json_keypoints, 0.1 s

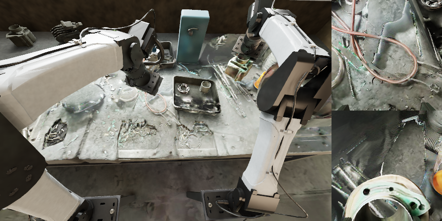R 561 -395 141, 42 -38 -82, -59 -80 7, 55. L 389 39 135, 33 -18 -93, -46 -89 0, 67. Camera 51 4 538, 50 -5 -86, -5 -100 3
{"right": {"points": [510.7, -349.0, 239.4, 583.5, -365.1, 138.2, 539.2, -425.2, 143.6]}, "left": {"points": [349.2, 60.2, 246.8, 368.4, 0.3, 135.7, 408.9, 77.5, 135.3]}}

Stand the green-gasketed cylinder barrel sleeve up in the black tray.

{"right": {"points": [504.4, -348.7, 271.7, 572.1, -383.5, 177.3, 552.0, -410.4, 178.9]}, "left": {"points": [349.4, 60.3, 246.5, 368.7, 0.2, 135.5, 409.3, 77.7, 135.1]}}
